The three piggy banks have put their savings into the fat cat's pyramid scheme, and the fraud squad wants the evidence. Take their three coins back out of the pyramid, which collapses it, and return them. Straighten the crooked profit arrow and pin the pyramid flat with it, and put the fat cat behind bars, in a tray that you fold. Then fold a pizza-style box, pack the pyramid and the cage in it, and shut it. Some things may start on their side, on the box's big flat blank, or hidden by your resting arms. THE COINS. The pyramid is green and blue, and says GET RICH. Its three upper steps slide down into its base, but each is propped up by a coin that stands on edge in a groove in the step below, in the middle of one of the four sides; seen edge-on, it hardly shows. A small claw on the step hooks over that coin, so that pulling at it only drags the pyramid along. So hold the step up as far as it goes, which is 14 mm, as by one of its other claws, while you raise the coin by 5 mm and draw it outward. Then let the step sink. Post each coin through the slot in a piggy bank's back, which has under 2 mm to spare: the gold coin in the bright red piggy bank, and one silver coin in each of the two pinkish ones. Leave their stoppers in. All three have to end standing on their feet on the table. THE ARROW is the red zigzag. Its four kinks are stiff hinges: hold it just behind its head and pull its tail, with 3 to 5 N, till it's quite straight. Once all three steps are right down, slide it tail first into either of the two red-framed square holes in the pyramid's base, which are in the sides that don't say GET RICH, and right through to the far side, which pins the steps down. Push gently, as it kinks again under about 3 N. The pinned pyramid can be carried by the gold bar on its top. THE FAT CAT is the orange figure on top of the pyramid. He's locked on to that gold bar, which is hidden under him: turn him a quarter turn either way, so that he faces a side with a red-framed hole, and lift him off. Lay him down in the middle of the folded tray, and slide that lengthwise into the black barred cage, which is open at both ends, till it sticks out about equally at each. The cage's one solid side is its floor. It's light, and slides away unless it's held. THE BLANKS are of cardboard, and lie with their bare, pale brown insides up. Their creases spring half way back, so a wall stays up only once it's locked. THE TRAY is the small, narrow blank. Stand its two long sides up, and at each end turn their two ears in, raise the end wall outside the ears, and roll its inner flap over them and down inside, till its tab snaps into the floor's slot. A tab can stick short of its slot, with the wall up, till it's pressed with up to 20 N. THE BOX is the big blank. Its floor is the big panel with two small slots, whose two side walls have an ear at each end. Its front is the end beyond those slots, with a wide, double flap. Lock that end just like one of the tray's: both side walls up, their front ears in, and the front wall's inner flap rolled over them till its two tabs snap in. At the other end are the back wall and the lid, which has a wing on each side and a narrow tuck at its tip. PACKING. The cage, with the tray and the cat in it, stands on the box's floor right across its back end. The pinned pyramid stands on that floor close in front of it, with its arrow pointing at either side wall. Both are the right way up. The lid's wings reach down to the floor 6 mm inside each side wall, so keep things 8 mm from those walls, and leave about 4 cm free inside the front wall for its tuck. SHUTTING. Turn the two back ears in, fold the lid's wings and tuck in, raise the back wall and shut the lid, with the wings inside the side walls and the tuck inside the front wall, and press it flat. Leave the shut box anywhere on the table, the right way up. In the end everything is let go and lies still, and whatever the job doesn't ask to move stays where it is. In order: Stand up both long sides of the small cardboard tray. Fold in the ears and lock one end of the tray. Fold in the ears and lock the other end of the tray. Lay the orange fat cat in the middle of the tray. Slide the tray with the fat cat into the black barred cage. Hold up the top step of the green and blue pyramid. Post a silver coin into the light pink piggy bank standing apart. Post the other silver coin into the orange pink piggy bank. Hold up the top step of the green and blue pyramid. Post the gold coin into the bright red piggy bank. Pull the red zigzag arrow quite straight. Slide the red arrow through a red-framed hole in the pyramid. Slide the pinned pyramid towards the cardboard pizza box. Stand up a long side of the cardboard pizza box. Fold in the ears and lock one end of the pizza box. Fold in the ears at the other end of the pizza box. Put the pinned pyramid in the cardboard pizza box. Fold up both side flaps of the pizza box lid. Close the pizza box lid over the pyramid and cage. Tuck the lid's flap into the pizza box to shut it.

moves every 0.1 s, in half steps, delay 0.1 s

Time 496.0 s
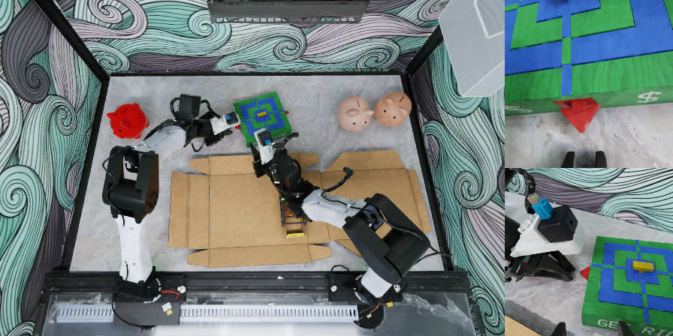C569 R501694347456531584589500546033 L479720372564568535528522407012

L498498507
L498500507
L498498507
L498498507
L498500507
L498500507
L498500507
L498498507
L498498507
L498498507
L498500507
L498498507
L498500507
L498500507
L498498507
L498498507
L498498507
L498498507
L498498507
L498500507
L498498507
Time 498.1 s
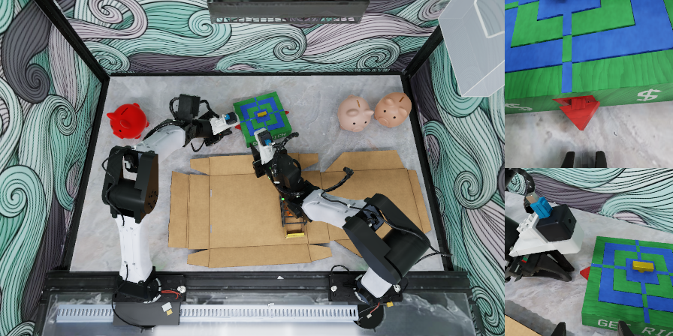C569 R501694347456531584589500546033 L478720372564568535529521407012

L498500504
L498500504
L498500504
L498498504
R506494472501494489500 L501454507497500490506
R514486446503490478500 L502410509494502479506
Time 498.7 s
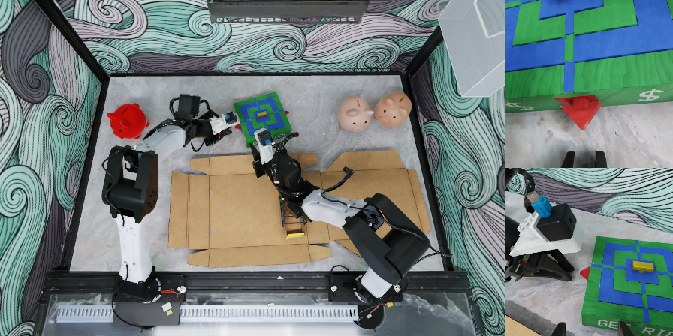C569 R501694347456531584589500546033 L478720372564568536530521407013

R516474406505484464500 L505372506487502467517
R516458381507478454500 L511338504483504455513
R516454371509476447500 L537362499481508459511
R522468369507476441500 L559398495480510465500
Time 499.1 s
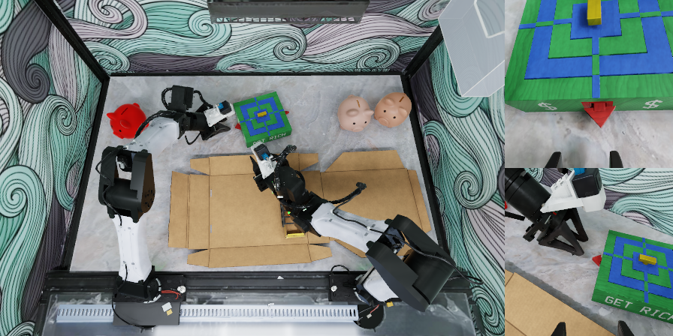C569 R501686330451535580581485556033 L477708375571563532535508407031

R530494370505480435500 L577436501487508477500
R537514372503480429500 L588470505491506485500
R538528374505482428500 L596494509493506491500
R539532378505484428500 L594506513494506492500
